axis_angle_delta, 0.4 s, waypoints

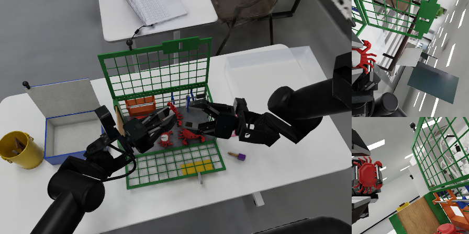R 480 -61 219, 40 91 5, -45 25 -86, 59. L 486 -2 235, 36 -93 6, -87 -32 38, 29. Camera 153 62 863, 46 -11 -88, -24 -97 0

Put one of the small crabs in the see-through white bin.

right position: 1.6 3.2 0.3; rotation: 0.56 0.60 0.56 0.9; gripper: 6.0
left position: 0.0 0.0 0.0; rotation: 0.24 0.11 0.97 0.1; gripper: 2.3
